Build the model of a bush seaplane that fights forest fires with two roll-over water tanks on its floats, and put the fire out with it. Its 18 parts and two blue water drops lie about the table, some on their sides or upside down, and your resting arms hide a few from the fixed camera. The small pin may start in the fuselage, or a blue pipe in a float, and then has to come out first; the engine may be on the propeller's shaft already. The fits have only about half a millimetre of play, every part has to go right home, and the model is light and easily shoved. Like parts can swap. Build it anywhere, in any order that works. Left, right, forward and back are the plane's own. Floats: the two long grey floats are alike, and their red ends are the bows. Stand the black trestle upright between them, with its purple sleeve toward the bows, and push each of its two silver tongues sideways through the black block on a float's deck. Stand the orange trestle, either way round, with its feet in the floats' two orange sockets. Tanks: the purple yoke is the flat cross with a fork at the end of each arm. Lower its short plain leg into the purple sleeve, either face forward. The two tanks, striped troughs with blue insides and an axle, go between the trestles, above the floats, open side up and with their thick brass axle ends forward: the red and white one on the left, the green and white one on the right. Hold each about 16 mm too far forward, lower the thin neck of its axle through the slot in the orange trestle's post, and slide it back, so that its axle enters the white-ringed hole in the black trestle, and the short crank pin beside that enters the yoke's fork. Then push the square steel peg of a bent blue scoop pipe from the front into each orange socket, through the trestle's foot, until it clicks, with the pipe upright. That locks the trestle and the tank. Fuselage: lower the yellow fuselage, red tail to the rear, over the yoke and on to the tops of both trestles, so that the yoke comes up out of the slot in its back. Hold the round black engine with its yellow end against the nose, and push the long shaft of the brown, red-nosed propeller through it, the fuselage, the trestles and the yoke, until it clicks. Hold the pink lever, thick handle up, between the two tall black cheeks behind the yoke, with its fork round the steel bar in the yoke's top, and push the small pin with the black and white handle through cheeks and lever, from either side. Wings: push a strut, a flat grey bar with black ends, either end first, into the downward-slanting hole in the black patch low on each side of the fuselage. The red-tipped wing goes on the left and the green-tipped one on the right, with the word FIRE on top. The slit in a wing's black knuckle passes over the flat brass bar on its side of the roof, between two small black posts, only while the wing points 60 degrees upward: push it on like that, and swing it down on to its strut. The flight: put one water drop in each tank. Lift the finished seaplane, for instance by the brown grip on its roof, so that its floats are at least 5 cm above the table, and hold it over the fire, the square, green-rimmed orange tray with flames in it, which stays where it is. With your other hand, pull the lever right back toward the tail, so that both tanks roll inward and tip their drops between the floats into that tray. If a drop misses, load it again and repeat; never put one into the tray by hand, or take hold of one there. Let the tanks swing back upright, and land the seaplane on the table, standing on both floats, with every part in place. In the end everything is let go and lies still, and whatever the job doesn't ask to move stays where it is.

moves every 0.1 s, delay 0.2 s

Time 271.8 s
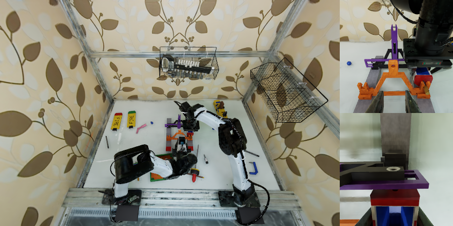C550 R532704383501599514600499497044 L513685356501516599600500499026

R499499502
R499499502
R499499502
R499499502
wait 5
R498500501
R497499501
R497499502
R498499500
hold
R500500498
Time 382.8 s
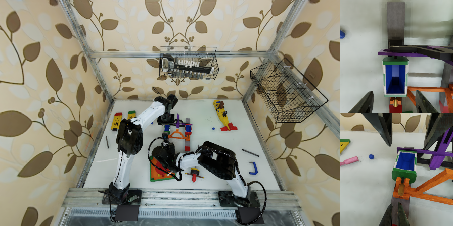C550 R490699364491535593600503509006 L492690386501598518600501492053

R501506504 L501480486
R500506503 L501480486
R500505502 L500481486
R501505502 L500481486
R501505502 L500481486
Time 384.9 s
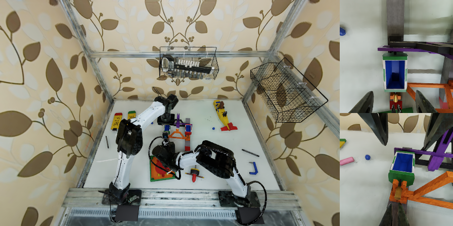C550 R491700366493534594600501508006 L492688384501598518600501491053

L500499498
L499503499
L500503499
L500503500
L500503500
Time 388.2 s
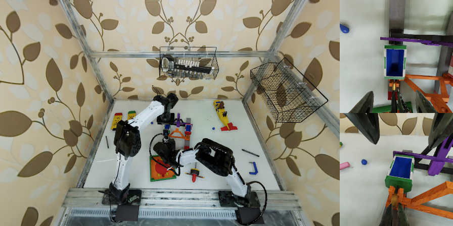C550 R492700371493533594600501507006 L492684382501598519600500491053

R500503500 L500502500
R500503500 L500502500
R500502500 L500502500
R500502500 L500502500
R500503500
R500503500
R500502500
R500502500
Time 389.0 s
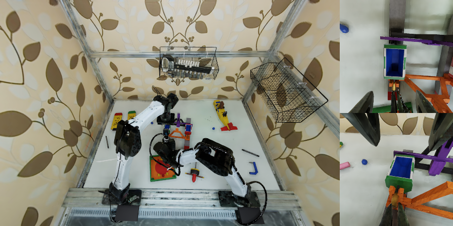C550 R492700372493533594600501507006 L492684382501598518600501491053

R499503497 L500502502501500499500
R499503495 L500504504
R498504490499501499500 L500510508501501498505
R497504486 L499516509500502497505
R497504484499503499500 L499523510499503497506
R496503482499504499500 L499526511498504497500
R496501484500504500500 L499525512499503497500
R499500487500503500500 L500524511499503496500
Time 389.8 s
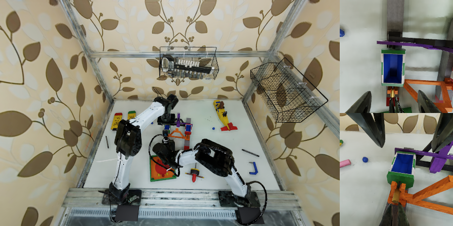C550 R490701369494534594600501506006 L493689385502598519600499490060

R502501491 L501523508499503497500
R503501494 L501522507499503497500
R502500494 L501517506499502497500
R501500494 L500515504499502497500
R501499495 L499512504
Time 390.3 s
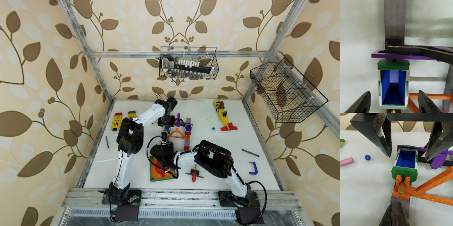C550 R489701367495535594600501505006 L493697387504598518599498489060

R501499494 L499513503
R501499494 L499511502
R501499495 L499512501
R501499495 L499512501
R501499494 L498511501
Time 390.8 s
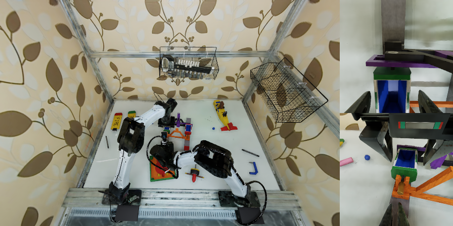C550 R490701367495535594600501505006 L493700389505598518599498488060

R501499495 L498510500
R501499495 L498510500
R501499494 L498508500
R501499494 L498506500
R501499495 L498505500
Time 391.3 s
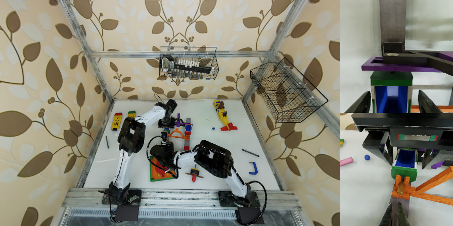C550 R490701367495535594600501505006 L493703389505598518599497488060

R501499495 L497505499
R501499495 L497505499
R501499494 L497505499
R501499494 L498504500
R501499495 L498504500
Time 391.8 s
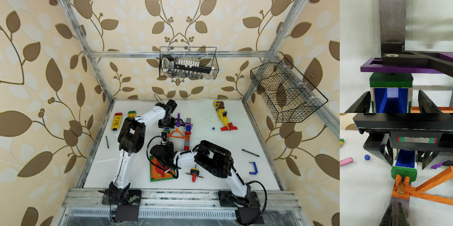C550 R490701367495535594600501505006 L493703389505598518599497488060

R501499496 L498503500
R501499497 L499503499
R501499497 L499503499
R501499496 L499503499
R501499496 L499503499
R501499496 L499503499
R500499496 L499503499
R501499497 L498503499
R500499497 L499502500
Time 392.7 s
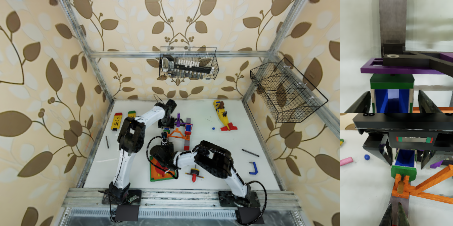C550 R490701367496535594600501504006 L493703389506598518599496487060

R500499498
R500499498
R500499498
R500499498
R500499498
hold
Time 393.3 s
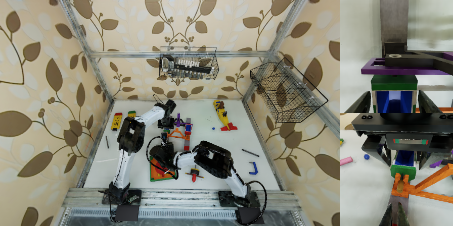C550 R490701366496535594600501504006 L492704389506598517599496487060

hold
hold
hold
L500499500500500501460
L500499500500500501460
L500499500500500501460
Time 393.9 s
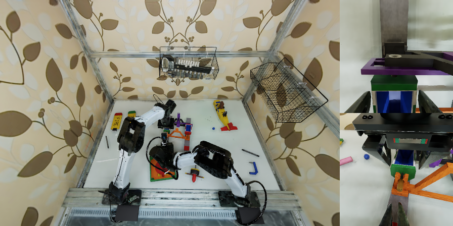C550 R490701366496534594600501504006 L493704389506598517599496487044

L500499500500499501460
L500499500500499501460
hold
hold
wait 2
L500499501
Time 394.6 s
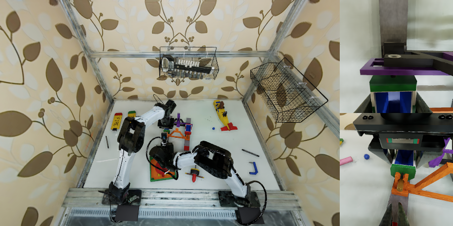C550 R490701366496534594600501504006 L493704389506598517599496487044

L501498501501500500490
L501498502
L502498502
L502497503
L502497503502501499490
L502497503
L502497503
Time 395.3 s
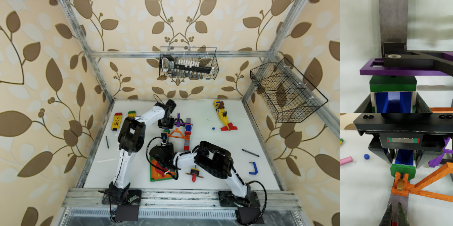C550 R490701366496534594600501504006 L493704389506599516599496487044

L502497503
L502497503
L502497503
L502498503
L502498503
L501498502
L501498502
L501498502
L501498502
L501498502
L501498502
L501498502
L501498502
L501498502
L501499501
hold
L501500500501501499490
L501501500
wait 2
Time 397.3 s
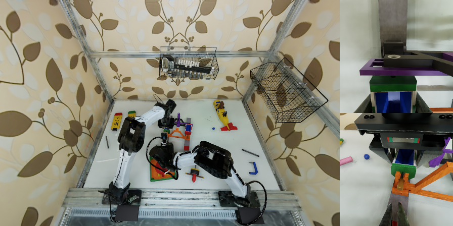C550 R490701366496534594600501504006 L493704389506598517599496486044

hold
hold
hold
hold
hold
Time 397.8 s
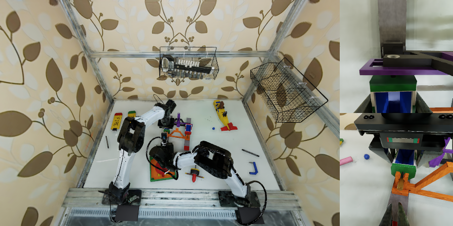C550 R490701366496534594600501504006 L493704389507598517599496485044

L500500500
L501499500
hold
L501498500
L501498500
hold
L501498500
hold
L501498500
hold
hold
L501498500
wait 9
